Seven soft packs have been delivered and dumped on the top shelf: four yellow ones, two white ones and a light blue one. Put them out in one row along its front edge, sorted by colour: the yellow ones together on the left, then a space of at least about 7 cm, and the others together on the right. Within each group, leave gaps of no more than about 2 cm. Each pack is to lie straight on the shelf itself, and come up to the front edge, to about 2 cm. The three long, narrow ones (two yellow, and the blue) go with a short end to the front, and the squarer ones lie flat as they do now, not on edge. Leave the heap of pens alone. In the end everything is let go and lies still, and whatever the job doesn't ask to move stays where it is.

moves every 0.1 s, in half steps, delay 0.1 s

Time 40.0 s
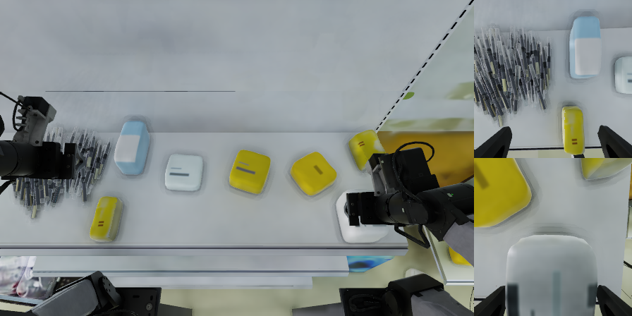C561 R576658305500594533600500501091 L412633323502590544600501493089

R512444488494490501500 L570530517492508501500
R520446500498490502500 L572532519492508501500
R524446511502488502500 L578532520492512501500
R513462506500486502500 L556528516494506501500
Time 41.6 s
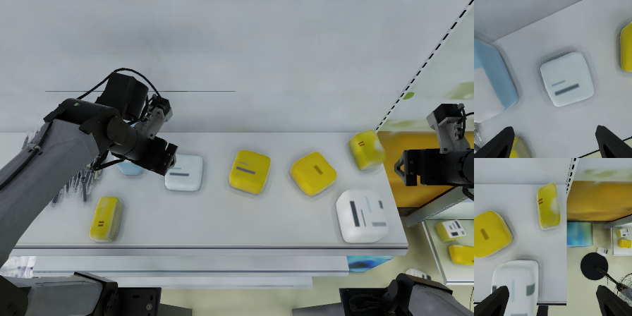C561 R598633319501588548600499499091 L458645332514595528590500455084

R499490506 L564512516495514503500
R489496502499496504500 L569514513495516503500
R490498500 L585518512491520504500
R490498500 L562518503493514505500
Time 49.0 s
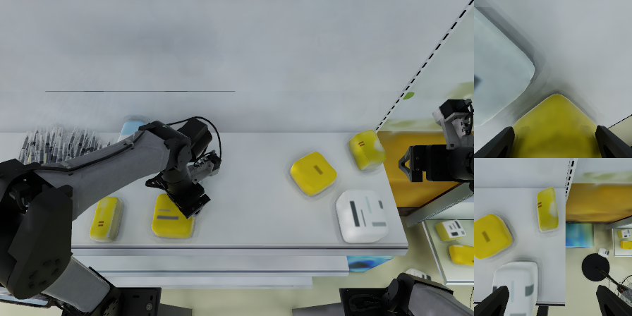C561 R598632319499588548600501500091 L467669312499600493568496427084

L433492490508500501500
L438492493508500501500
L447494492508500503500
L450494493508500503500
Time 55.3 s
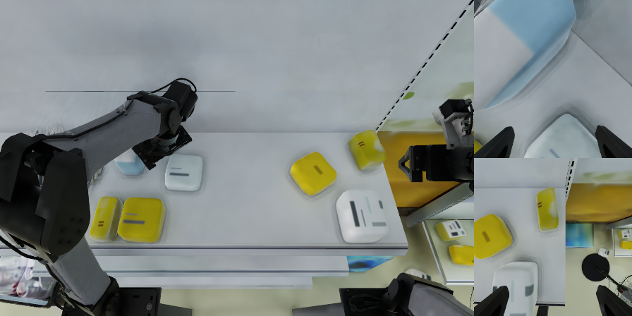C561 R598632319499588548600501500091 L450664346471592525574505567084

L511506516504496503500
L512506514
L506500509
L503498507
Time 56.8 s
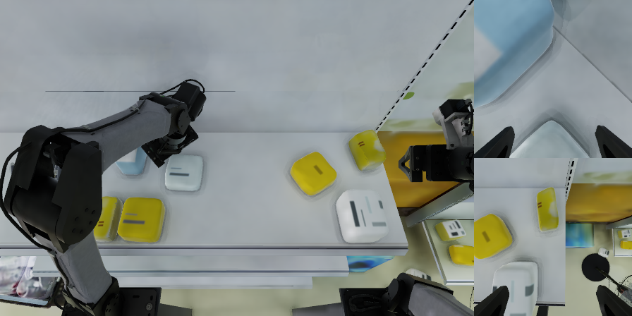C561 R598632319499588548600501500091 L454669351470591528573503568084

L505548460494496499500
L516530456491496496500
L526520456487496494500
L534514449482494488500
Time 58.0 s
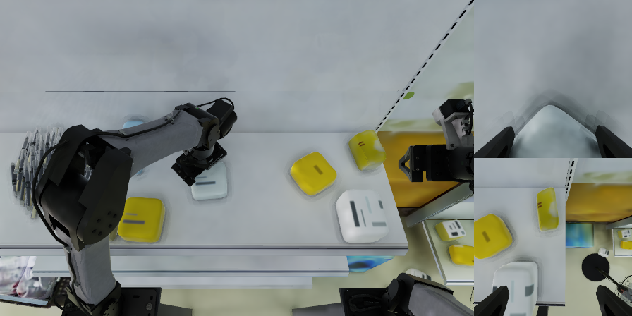C561 R598632319499588548600501500091 L476674337486598512571502570084

L553506433472492487500
L556504431472492487500
L546504437474494489500
L555504435474496489500
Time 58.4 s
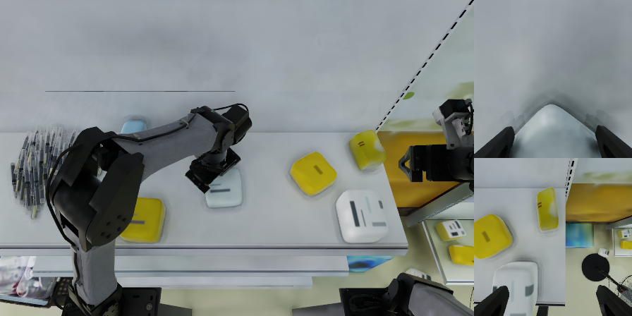C561 R598632319499588548600501500091 L486675331492600505570502571084

L559504434474496489500
L543504441475496491500
L548502438476498496500
L550502436480498498500
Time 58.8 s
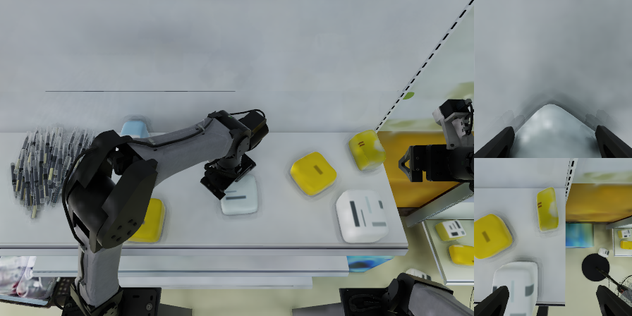C561 R598632319499588548600501500091 L497675326498600501571501571084

L563502432482498501500
L571502426484500501500
L569502425482498501500
L556502431480498500500
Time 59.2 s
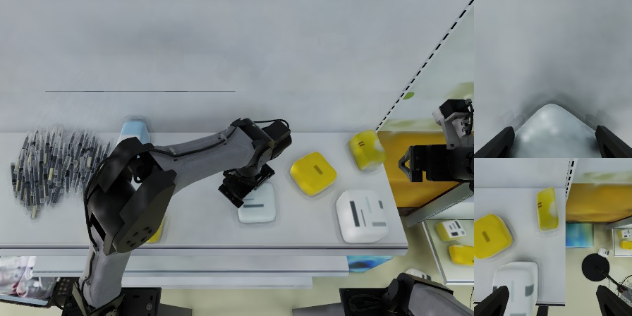C561 R598632319499588548600501500091 L510674319499600501573500569084

L533504443480496500500
L521504451480496500500
L517504454479496502500
L516504456479498502500
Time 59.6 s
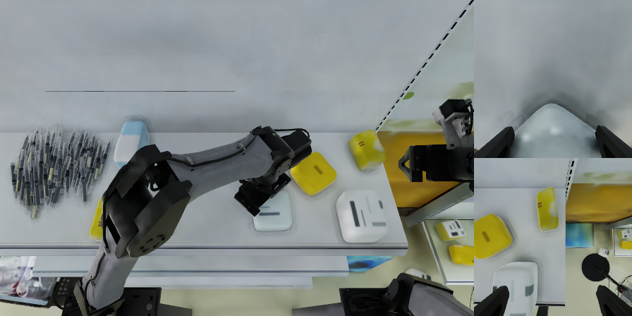C561 R598632319499588548600501500091 L518674315501600499573500569084

L516504456482500501500
L510504459484500501500
L505504464485498503500
L506504467485498503500
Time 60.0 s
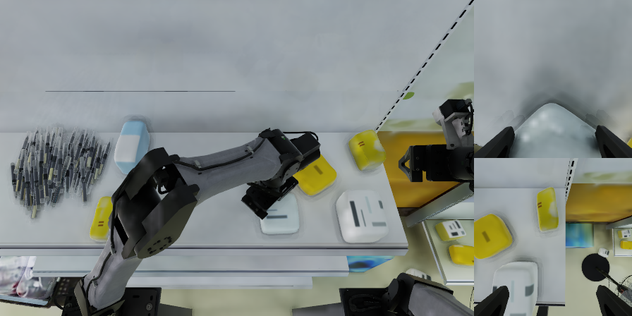C561 R598632319499588548600501500091 L522674313503600498573499568084

L506504469485500503500
L502502470487500504500
L502502468487500502500
L502502468487500502500
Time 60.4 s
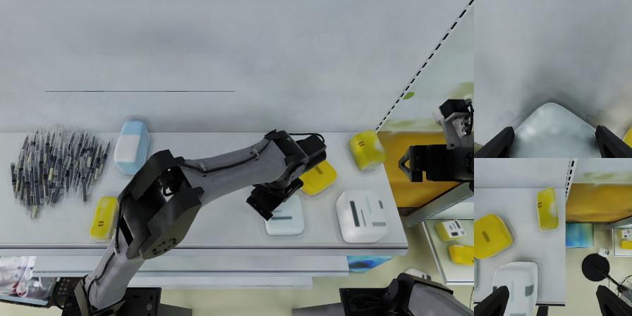C561 R598632319499588548600501500091 L524674313503600498573499568084

L499502471487500504500
L497502473487500504500
L490504476485498503500
L486506475485498505500
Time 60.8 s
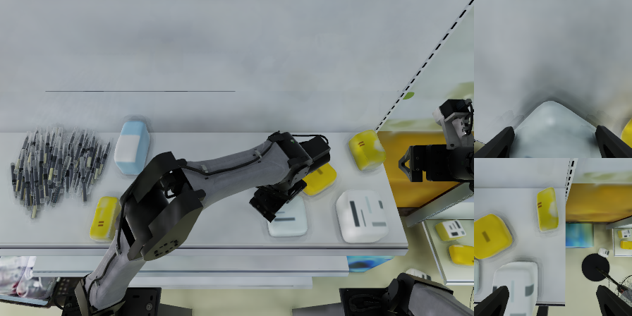C561 R598632319499588548600501500091 L526674312504600499573498568084

L486506475485498505500
L486506475485500505500
L486506477487500504500
L487504481489500504500
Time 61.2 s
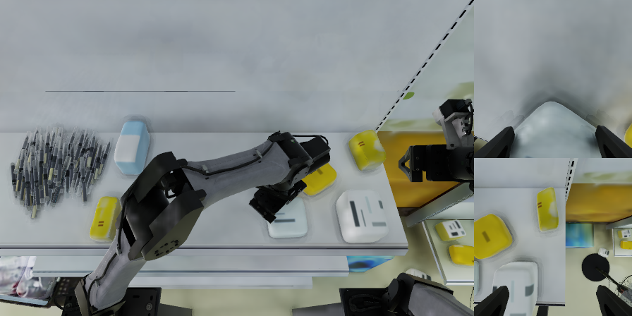C561 R598632319499588548600501500091 L525674310503600495573501568084

L490504488493500503500
L491504492
L494504499
L494504499
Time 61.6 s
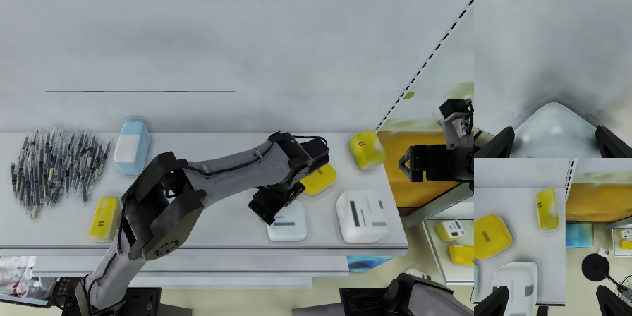C561 R598632319499588548600501500091 L525674309503600492573503568084

L496504501
L496504501
L496504501
L496504499
L498504500
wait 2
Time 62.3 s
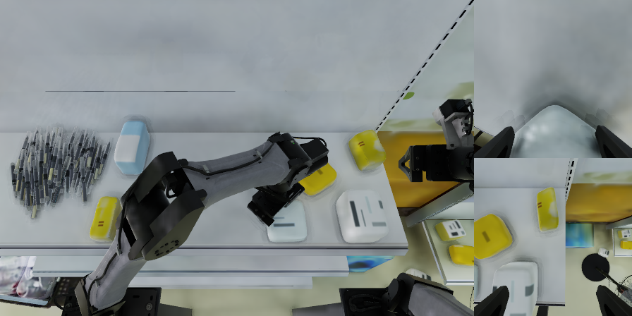C561 R598632319499588548600501500091 L524674308502600492573504568084

hold
R498508520504510499500 L488472508
R495516538507520497500 L477446512502502502500
R499520538507524497500 L475440512
R490536545506532499500 L470420517506506501500
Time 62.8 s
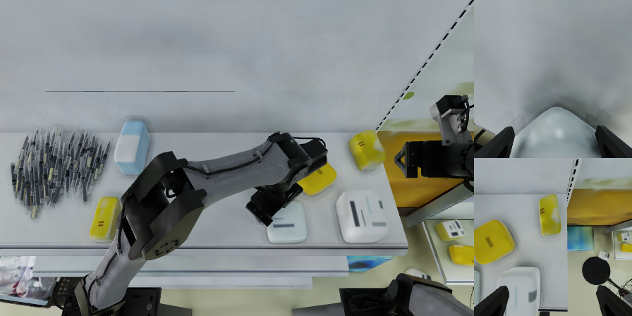C561 R595631323501586552600501498091 L522674308498599489573508568084

R482548554508536499500 L469404523511512498500
R478548553508534499500 L474400522513512496500
R476550554508536499494 L460400529520518493500
R475548556510536500494 L446408537526522493500
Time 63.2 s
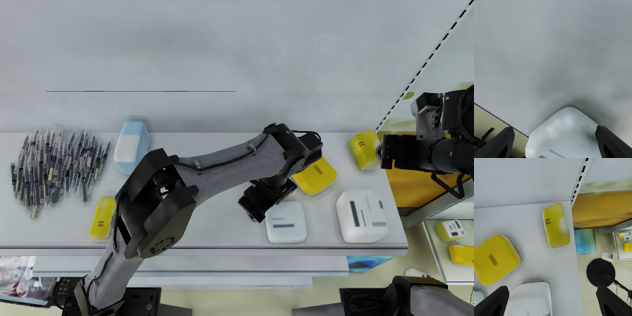C561 R589636329505584554599501490090 L517669308495599489574511566084

R467550555510534500500 L432418538527526495500
R467548555511534498500 L420432534527526499500
R467542557513534498500 L420440534527528499500
R467540559513532498500 L419444532527528499500
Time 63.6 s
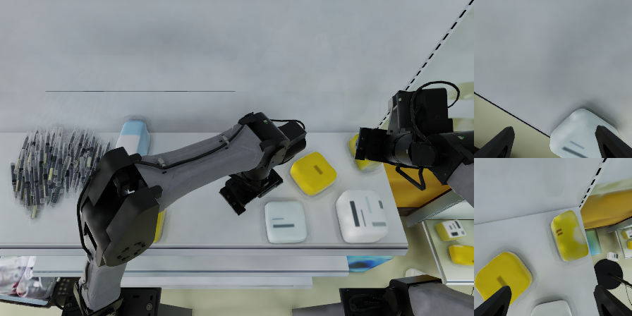C561 R580643338511582556598502479086 L504661310492600495581509558084

R484532544511528498500 L445448533523522496500
R483536539507526497494 L447448533525522495500
R477538538507524495494 L441450532525524497500
R464550542503520494500 L422450528525526498500
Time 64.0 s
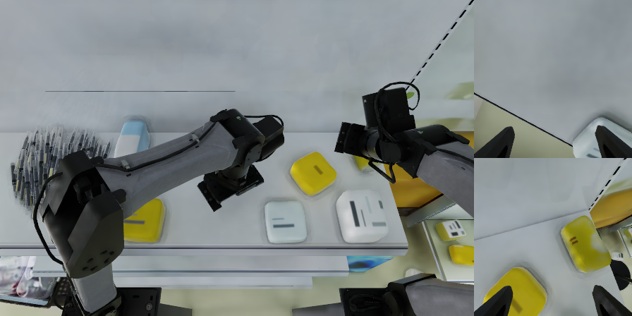C561 R573649344515581557596502471081 L493658311490599500585509551084

R475536536505518495500 L443448532525520497500
R478526541507520495500 L443448532527522497500
R477520545509520494500 L440452529527524499500
R469530549507518493500 L422452528526526501500
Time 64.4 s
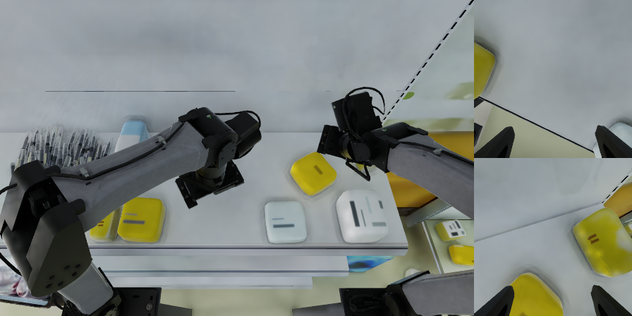C561 R566655348518581556595501468081 L482654312488599504589509544084

R479528535505516493500 L441454532525522497500
R491524525503516494500 L443452532527524497500
R498516522505514495500 L439454531527526499500
R495516526503514492500 L423454531526528501500
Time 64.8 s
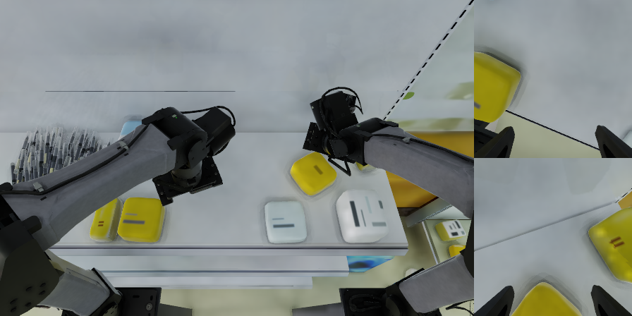C561 R562659351521581555594500465081 L472651313488599509592508538084

R499518518501512492500 L442456530527522499500
R504514513501510492500 L442456530527526497505
R511510506501508494500 L438456529527530497505
R513506506501508494500 L429456530527530495500
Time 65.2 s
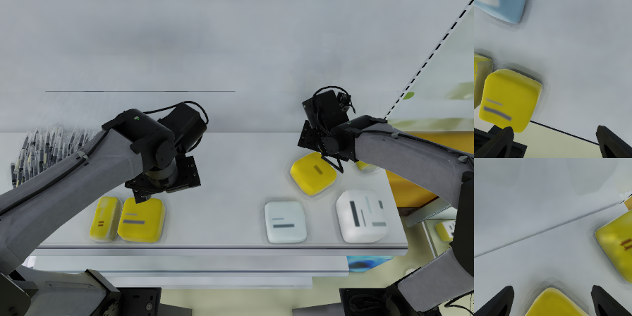C561 R559660353522580556593500463081 L459648313488598514595508529088

R513506506501508494500 L425450529529532495500
R513508505501506492500 L429450530531536496500
R511508504501506494500 L431452530531536496500
R509506504501504496500 L433450532531538496500
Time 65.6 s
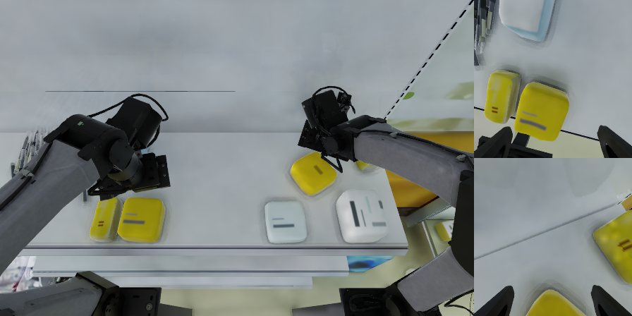C561 R560661354524579556592499461081 L444644314489597521598506521088

R506504501 L434448537533540496500
L434446537535542496500
L434448537535538496500
L432448538535534498500
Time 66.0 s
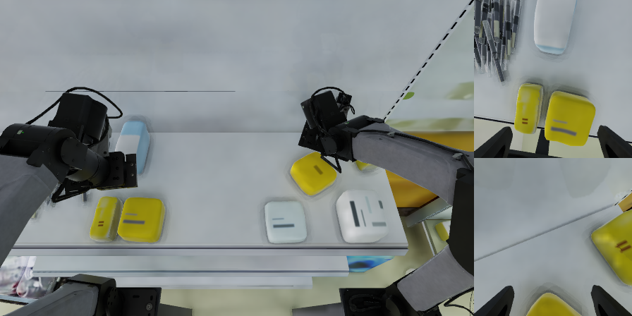C561 R561661354526579556592498460081 L432641315493596527599503513088

L432450540535530500500
L452452540535526500500
L452448538534524502500
L452446538534522502500
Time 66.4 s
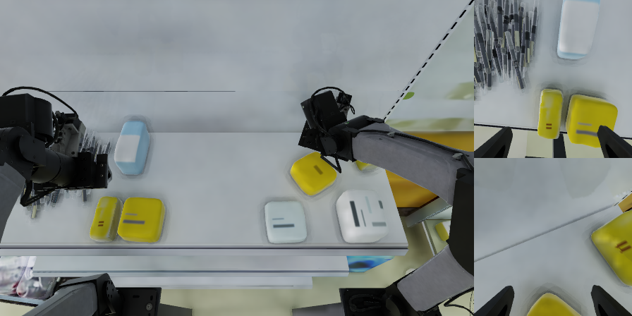C561 R561661354526579556592498460081 L420640315499595531600500506088

L444444538536518505500
L450442542535516507500
L459442545533516506500
L474444544531516508500
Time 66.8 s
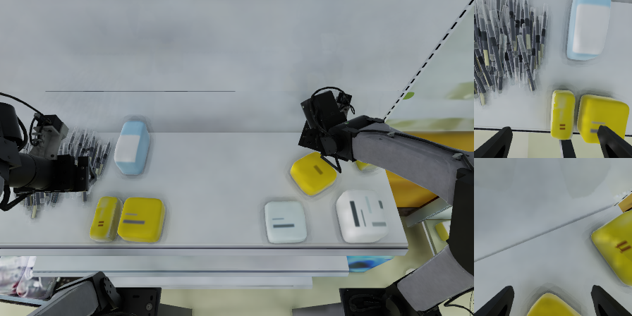C561 R561661354526579556592498460081 L411639314501594534600497504088

L476446542531514508500
L476446540531512510500
L470446539529508509500
L470446541529508509500
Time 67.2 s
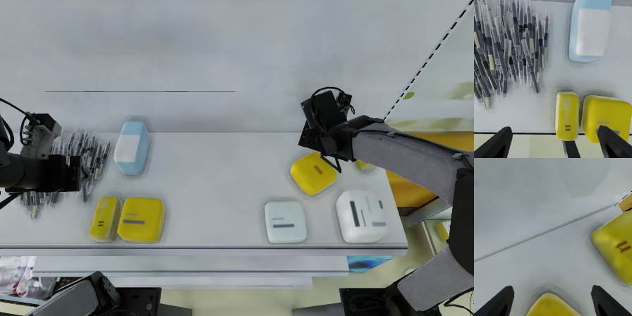C561 R561661354526579556592498460081 L409638315502593536600497502088

L470446539529508509500
L471448537529508509500
L475448538529508509500
L481450537526508511500
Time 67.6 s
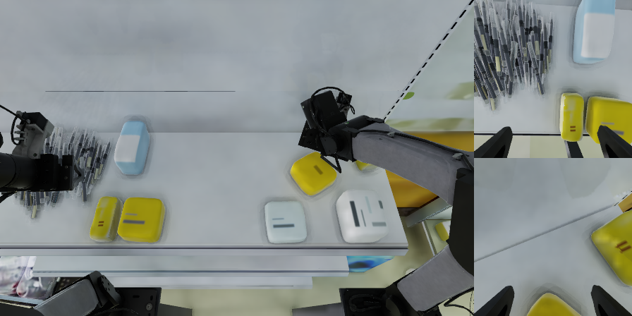C561 R561661354526579556592498460081 L406637315503593537600496502088

L485450538526508511500
L485450538526506511500
L485450538526506511500
L485450538526506511500
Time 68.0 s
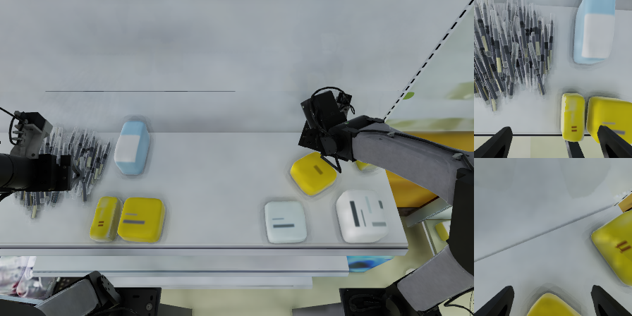C561 R561661354526579556592498460081 L406636316503592538600496501088

L488456532523504510500
L492470521517502507500
L496482511509502504500
L499488504506500503500
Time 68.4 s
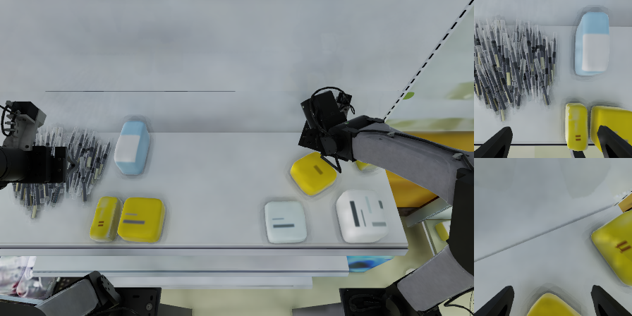C561 R561661354526579556592498460081 L404632320501589546600499499088

L500492500
L500494498
hold
hold
